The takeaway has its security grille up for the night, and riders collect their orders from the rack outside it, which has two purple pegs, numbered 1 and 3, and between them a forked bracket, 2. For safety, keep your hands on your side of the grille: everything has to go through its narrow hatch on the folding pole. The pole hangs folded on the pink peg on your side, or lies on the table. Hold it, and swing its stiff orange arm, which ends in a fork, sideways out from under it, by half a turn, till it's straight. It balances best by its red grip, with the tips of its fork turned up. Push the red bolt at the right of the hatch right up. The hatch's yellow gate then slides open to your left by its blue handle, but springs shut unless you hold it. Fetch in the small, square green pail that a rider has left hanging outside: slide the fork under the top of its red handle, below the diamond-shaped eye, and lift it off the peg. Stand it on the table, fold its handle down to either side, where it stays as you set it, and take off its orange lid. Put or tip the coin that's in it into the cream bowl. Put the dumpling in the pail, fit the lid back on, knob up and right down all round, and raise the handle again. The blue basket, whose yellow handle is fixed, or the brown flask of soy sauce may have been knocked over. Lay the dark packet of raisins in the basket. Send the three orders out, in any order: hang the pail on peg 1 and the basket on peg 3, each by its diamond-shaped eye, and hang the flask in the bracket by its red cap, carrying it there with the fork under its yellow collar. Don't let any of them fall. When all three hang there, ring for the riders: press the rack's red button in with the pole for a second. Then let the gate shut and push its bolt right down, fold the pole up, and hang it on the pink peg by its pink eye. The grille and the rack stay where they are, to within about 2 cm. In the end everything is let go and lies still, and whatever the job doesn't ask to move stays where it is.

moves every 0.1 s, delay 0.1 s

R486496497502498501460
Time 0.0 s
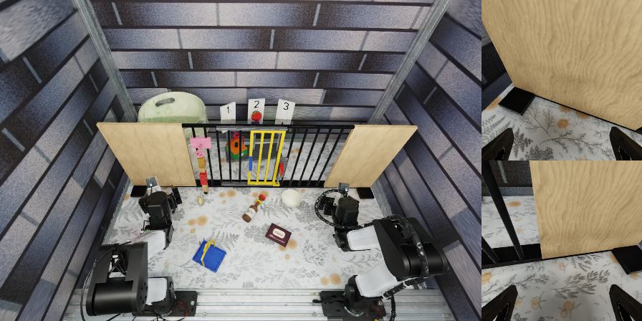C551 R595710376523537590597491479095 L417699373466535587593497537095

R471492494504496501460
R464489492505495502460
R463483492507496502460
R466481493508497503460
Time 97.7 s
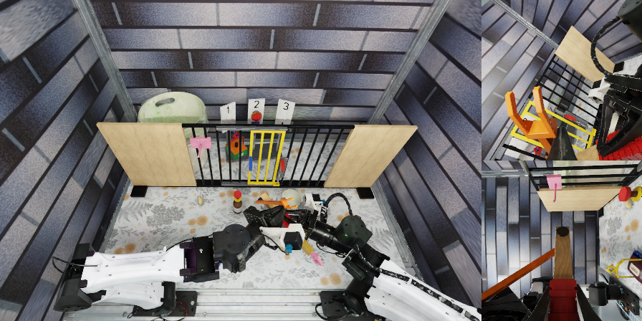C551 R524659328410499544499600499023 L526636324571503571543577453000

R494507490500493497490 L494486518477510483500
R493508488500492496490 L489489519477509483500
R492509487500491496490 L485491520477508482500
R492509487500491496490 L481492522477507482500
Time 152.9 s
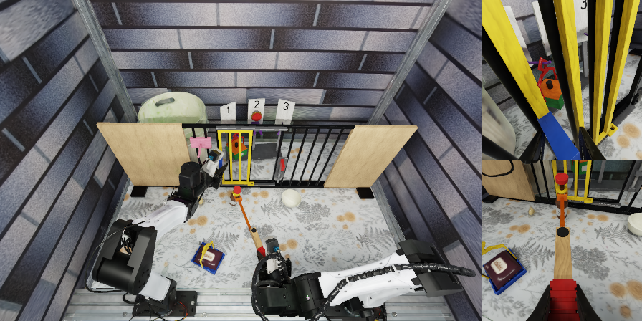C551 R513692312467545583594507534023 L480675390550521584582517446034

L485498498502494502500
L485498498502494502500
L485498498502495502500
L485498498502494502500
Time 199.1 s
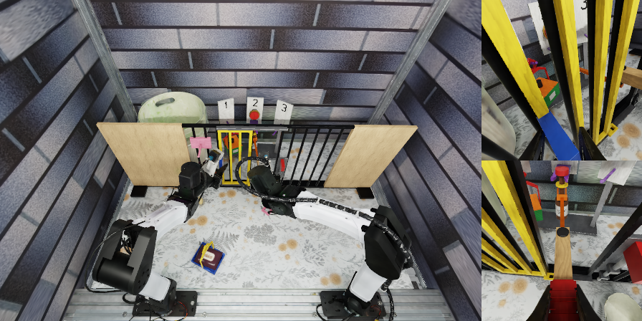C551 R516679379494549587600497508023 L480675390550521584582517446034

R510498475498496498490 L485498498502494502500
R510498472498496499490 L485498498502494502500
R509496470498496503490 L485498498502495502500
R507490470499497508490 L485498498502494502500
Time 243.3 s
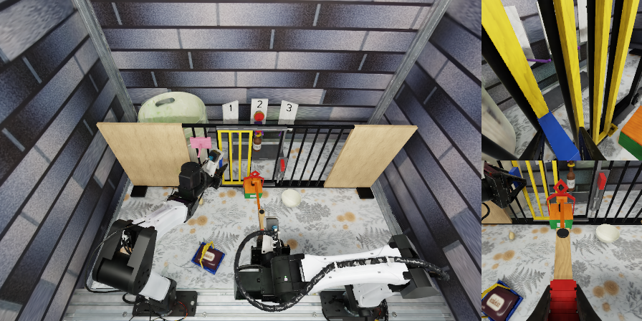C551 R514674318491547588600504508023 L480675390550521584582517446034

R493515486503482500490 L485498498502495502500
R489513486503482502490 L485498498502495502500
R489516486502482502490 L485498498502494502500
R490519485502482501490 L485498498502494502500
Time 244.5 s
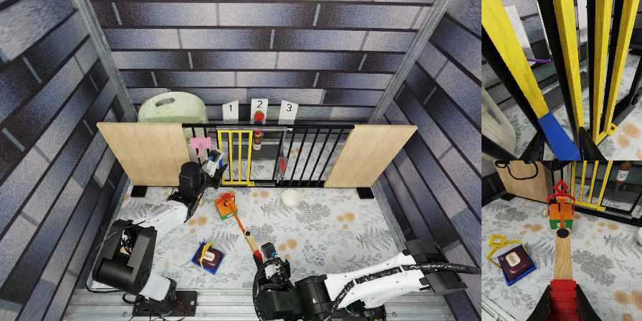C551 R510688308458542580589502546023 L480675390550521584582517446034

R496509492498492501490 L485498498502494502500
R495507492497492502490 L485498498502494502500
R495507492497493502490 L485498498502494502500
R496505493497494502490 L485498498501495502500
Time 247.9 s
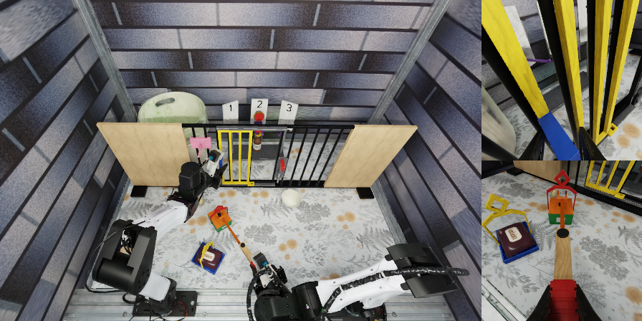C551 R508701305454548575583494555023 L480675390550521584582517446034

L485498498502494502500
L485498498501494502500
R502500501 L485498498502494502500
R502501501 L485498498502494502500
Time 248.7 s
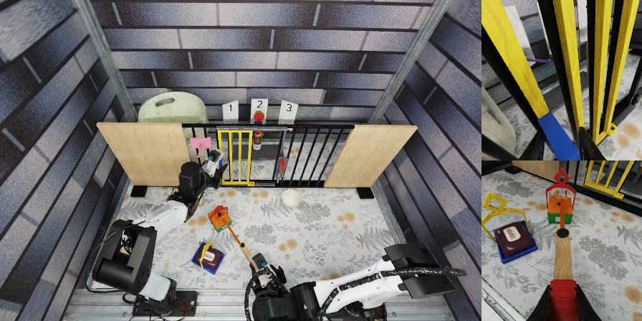C551 R508701305455548576584492554023 L480675390550521584582517446034

L485498498501494502500
R499498500500499501490 L485498498502494502500
R499496499 L485498498502494502500
R499496499 L485498498501495502500
R499496499 L485498498502494502500
R500497499 L485498498502494502500
R502497498 L485498498501494502500
R505498496500498501490 L485498498502495502500
R508499495500497501490 L485498498502494502500
R512502495500497500490 L485498498502494502500
R517507496500497499490 L485498498502494502500
R520510495500496498490 L485498498501494502500
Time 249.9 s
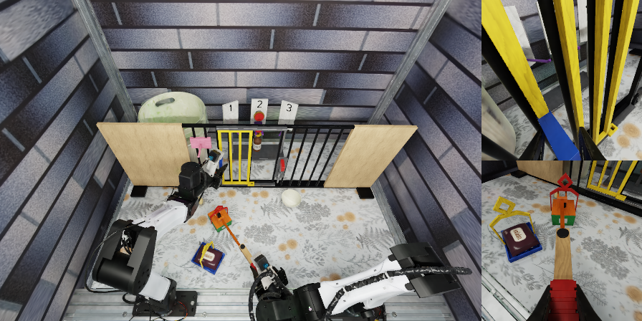C551 R508699303452547574582495557023 L480675390550521584582517446034

R521510495500496499490 L485498498501494502500
R520507495500495500490 L485498498501495502500
R519506495500496500490 L485498498502494502500
R518506496500496501490 L485498498502495502500
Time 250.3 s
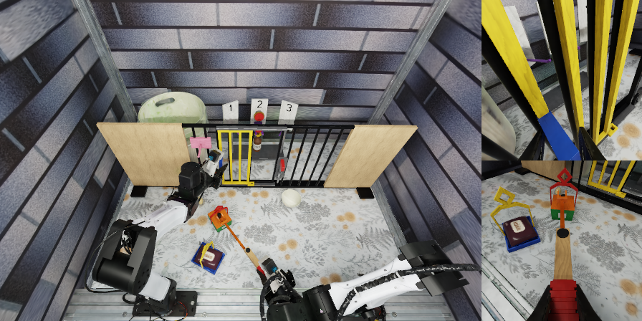C551 R513700301449547572580495560023 L480675390550521584582517446034

R518507496500496501490 L485498498502494502500
R529508496499496503490 L485498498502494502500
R538506494498495506490 L485498498501494502500
R534504484497491506490 L485498498501494502500
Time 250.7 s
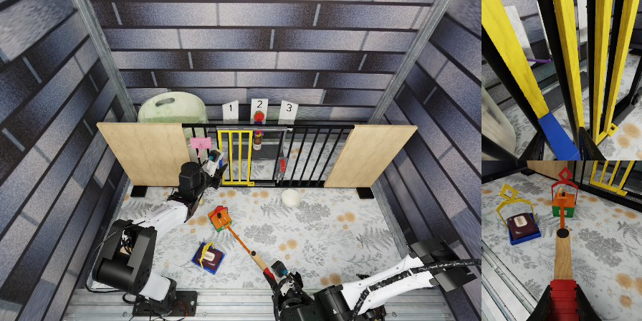C551 R519700298443545568576499565023 L480675390550521584582517446034

R525504479498490503490 L485498498501494502500
R515507479499490500490 L485498498502494502500
R513511483500492497490 L485498498502494502500
R512512487500493497490 L485498498501494502500
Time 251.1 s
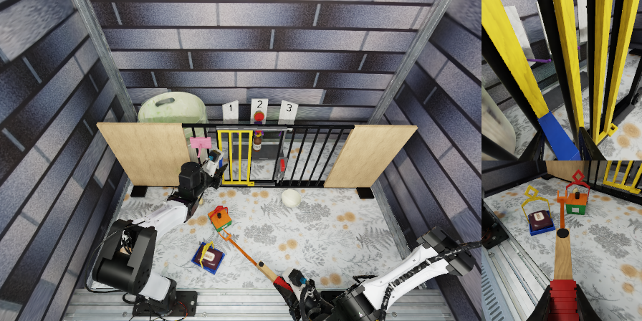C551 R525698290431543558567507574023 L480675390550521584582517446034

R511511490500494497490 L485498498501494502500
R510511492500495498490 L485498498502495502500
R509511497501497497490 L485498498502494502500
R508513498501495497490 L485498498502494502500
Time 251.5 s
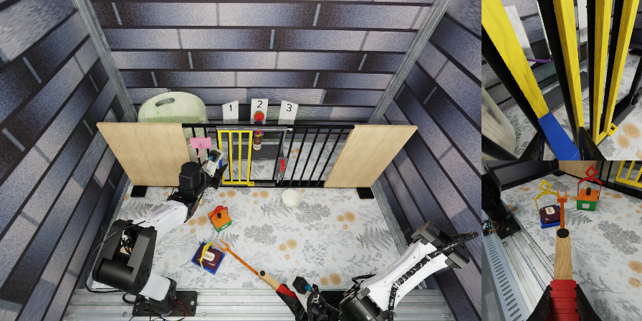C551 R527698285426543552561508579023 L480675390550521584582517446034

R508513498501493497490 L485498498501495502500
R507513496500491497490 L485498498501494502500
R503514496500487497490 L485498498502494502500
R500516497499485496490 L485498498502495502500
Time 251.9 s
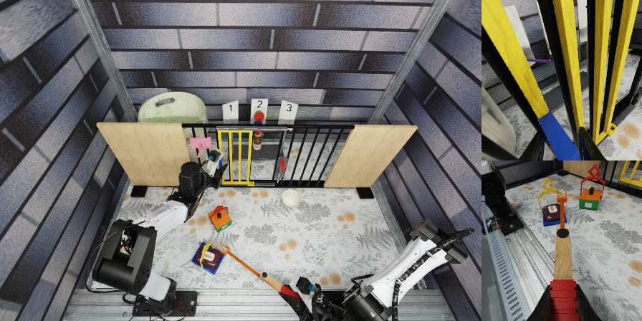C551 R528699285424542549557508582023 L480675390550521584582517446034

R499515497499487496490 L485498498502495502500
R497511494500490496490 L485497498502494502500
R496509491500492497490 L485498498501494502500
R497510492499494497490 L485498498501494502500
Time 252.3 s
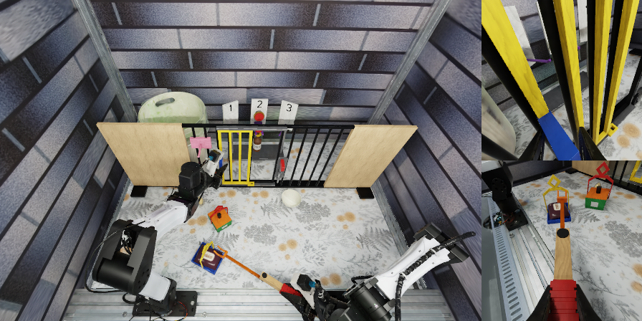C551 R529700286420543543550508586023 L480675390550521584582517446034

R497509494498495498490 L485498498502494502500
R498509494498496499490 L485498498502494502500
R498508495499497499490 L485498498501494502500
R499505497 L485498498501494502500
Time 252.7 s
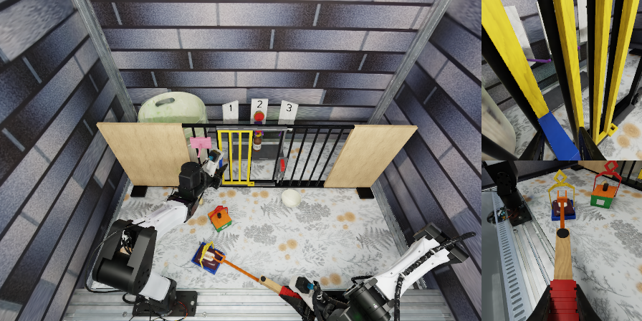C551 R529701284420544539547508588023 L480675390550521584582517446034

R499502498 L485498498502494502500
L485498498502494502500
L485498498501494502500
L485498498501494502500
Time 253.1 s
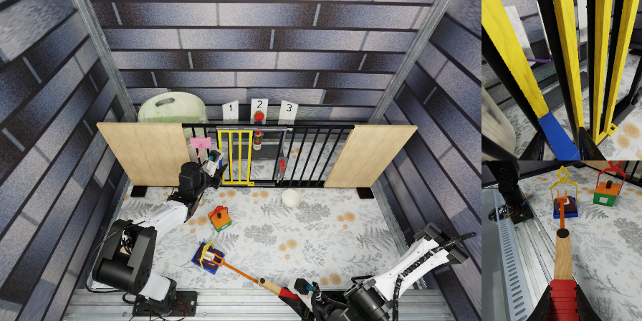C551 R528702284419545538546508588023 L480675390550521584582517446034

L485498498502494502500
R497500503501502497490 L485498498502494502500
R493500504503504494490 L485498498501494502500
R493499503503503494490 L485498498501495502500
R493493500 L485498498501494502500
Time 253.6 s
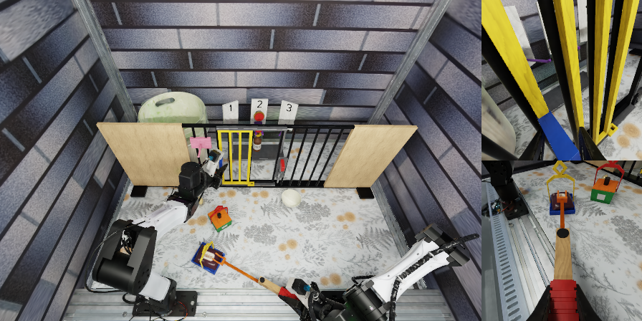C551 R528705285423548541548502588023 L480675390550521584582517446034

R488486498500502500490 L485498498502494502500
R482482498501503499490 L485498498502494502500
R477480497501504498490 L485498498502494502500
R476483497502504497490 L485498498502495502500
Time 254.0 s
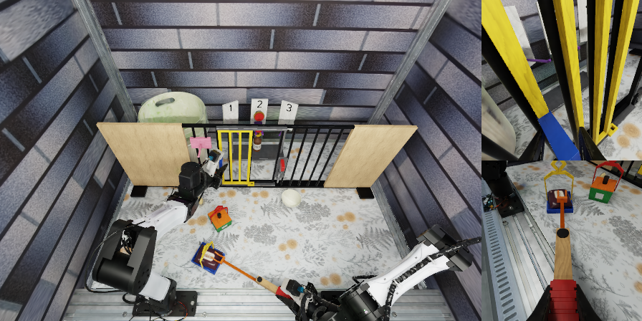C551 R525704285426551544550498586023 L480675390550521584582517446034

R477485498501504498490 L485498498502494502500
R478486499501504499490 L485498498502495502500
R478486500501504499490 L485498498501494502500
R478487500501504499490 L485498498501494502500
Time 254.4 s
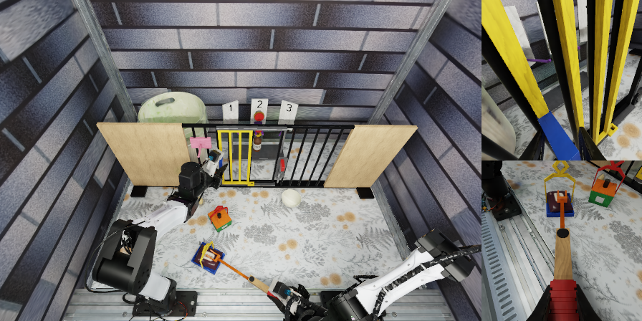C551 R519703284431554549553492584023 L480675390550521584582517446034

R484488500 L485498498502494502500
R490490500 L485498498502495502500
R495492500 L485498498501495502500
R497493500 L485498498502494502500
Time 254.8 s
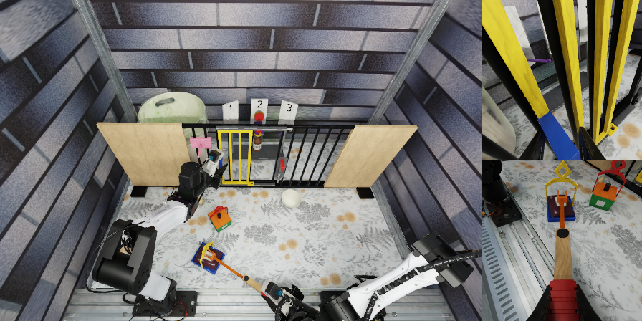C551 R515701284433554551555491583023 L480675390550521584582517446034

R497489501499501503490 L485498498502494502500
R498485501498501505490 L485498498502494502500
R499482501497501506490 L485498498501495502500
R500479501497501507490 L485498498501495502500
R500480502497501507490 L485498498502494502500
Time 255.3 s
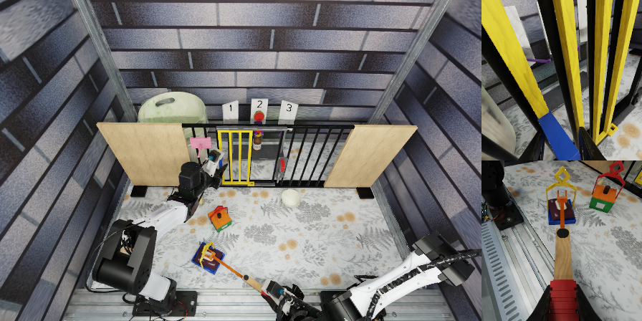C551 R515699284431553550556494583023 L480675390550521584582517446034

R501481502497500506490 L485498498502494502500
R501482502497500506490 L485498498501494502500
R501483502498500506490 L485498498501495502500
R501487502499501504490 L485498498501495502500
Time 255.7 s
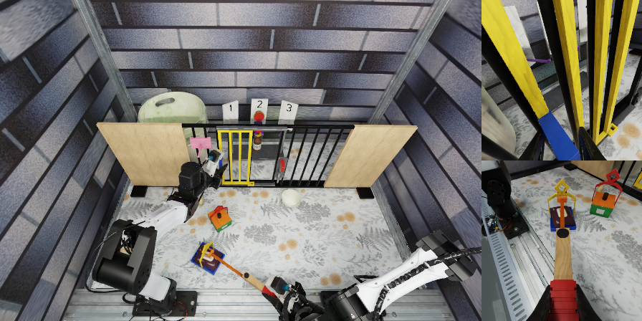C551 R515694284428550548556501583023 L480675390550521584582517446034

R501491502 L485498498502494502500
R501493502 L485498498502494502500
R500493502 L485498498501495502500
R500493502 L485498498501494502500
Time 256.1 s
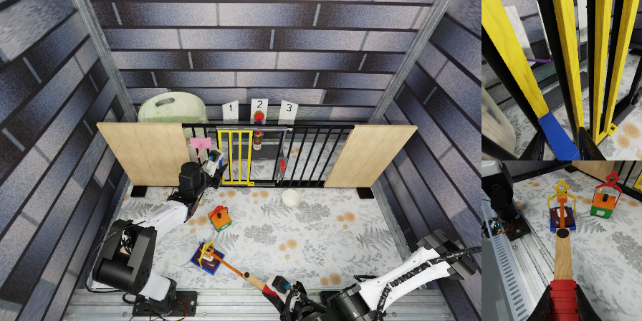C551 R515694284427549547555502583023 L480675390550521584582517446034

R500492501 L485498498502494502500
R500493501 L485498498502494502500
R499493502 L485498498501494502500
R499493502 L485498498501494502500
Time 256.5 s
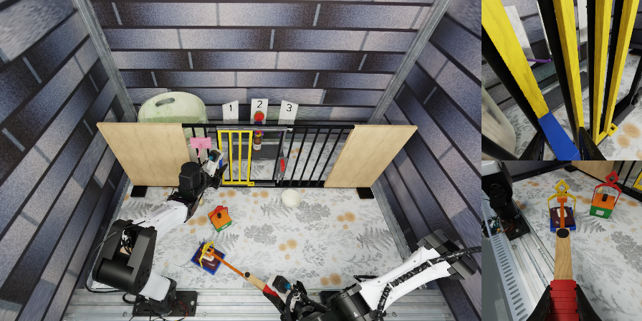C551 R516694284427549547555502583023 L480675390550521584582517446034

R499494501 L485498498501495502500
R499495501 L485498498502495502500
R500497502 L485498498501494502500
L485498498501494502500
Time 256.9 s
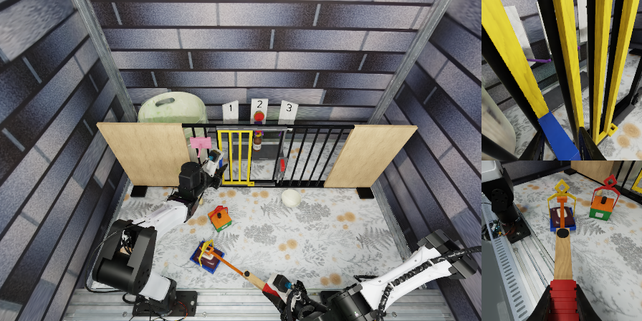C551 R515692285427548548556503583023 L480675390550521584582517446034

L485498498501494502500
L485498498502494502500
L485498498502495502500
L485498498501494502500
R505491501501503498490 L485498498501495502500
R511481503502506495490 L485498498502494502500
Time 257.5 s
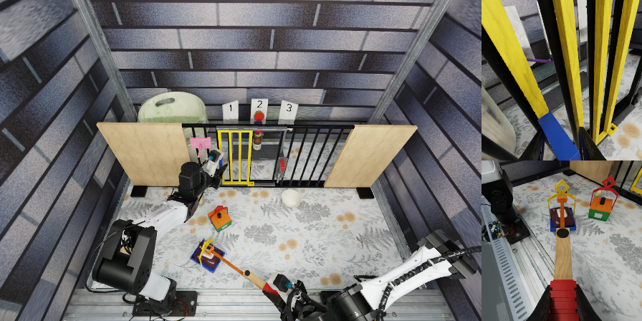C551 R515692285427548549557503582023 L480675390550521584582517446034

R511470501502507496490 L485498498502494502500
R511467500502507497490 L485498498502494502500
R513472501503508496490 L485498498501494502500
R515477503504509494490 L485498498501495502500
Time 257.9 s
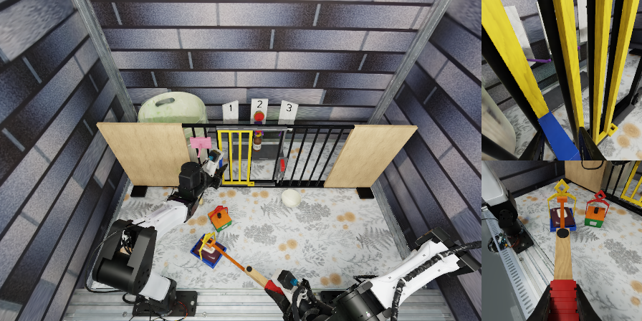C551 R516678284429547552561506579023 L480675390550521584582517446034

R518481503505510494490 L485498498502494502500
R520482504505511494490 L485498498502494502500
R523485507505512494490 L485498498502495502500
R525486510505513495490 L485498498502494502500
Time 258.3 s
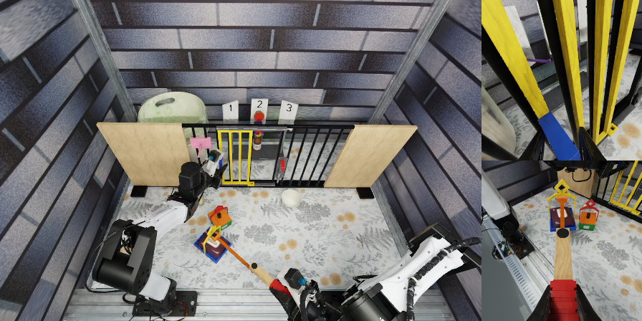C551 R518668282433548556567507574023 L480675390550521584582517446034

R528491515506514495490 L485498498501494502500
R529494518507515495490 L485498498502494502500
R528498523508516494490 L485498498501494502500
R527499526508516494490 L485498498501495502500
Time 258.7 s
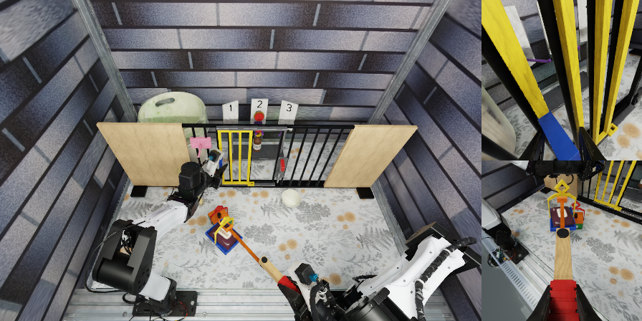C551 R523663284441550563576509564023 L480675390550521584582517446034

R524501531508516494490 L485498498502494502500
R521502535508517494490 L485498498502494502500
R516504538509518494490 L485498498502494502500
R512506537509518493490 L485498498502494502500
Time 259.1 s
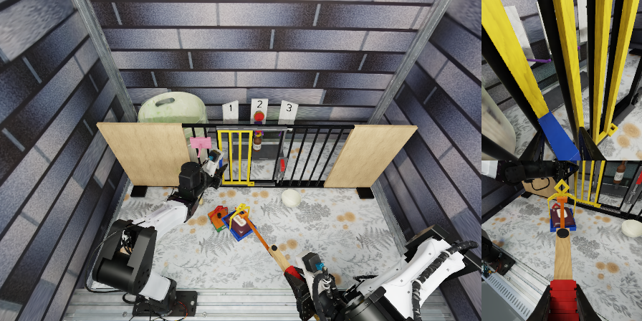C551 R528663291452550572586511550023 L480675390550521584582517446034

R506509535509517493490 L485498498501494502500
R502511534509517492490 L485498498501494502500
R497514531508517492490 L485498498502494502500
R492516528507516492490 L485498498502494502500
